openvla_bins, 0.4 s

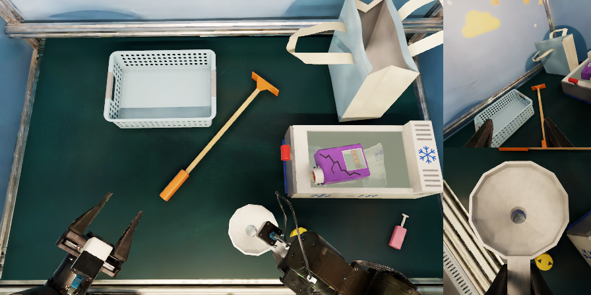R 122 207 636, -38 -1 93, 59 -77 24, 22. L -167 103 528, 53 -82 22, 80 57 20, 54. Camera 853, -1 -29 -96

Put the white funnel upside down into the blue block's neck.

129 130 134 129 129 127 0 128 128 128 128 128 128 151
